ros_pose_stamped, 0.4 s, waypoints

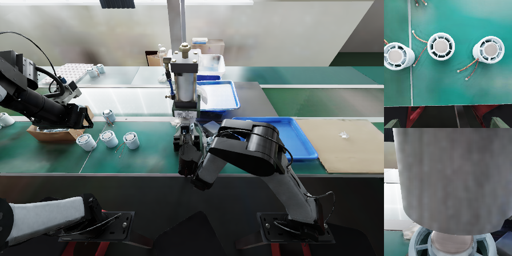R 333 33 101, 100 0 4, 0 -100 5, 54. L 246 385 221, 40 -1 -92, 0 -100 1, 75. Camera -79 11 565, 67 0 -74, 1 -100 0
right_pose: {position: {x: 0.3334, y: 0.0328, z: 0.1011}, orientation: {x: 0.693, y: 0.019, z: 0.720, w: 0.019}}
right_gripper: {position: 0.0536}
left_pose: {position: {x: 0.2457, y: 0.3848, z: 0.2205}, orientation: {x: 0.979, y: -0.001, z: 0.204, w: 0.007}}
left_gripper: {position: 0.0755}

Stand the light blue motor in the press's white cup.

right_pose: {position: {x: 0.3338, y: 0.0317, z: 0.0971}, orientation: {x: 0.705, y: 0.010, z: 0.709, w: 0.010}}
right_gripper: {position: 0.0422}
left_gripper: {position: 0.0756}
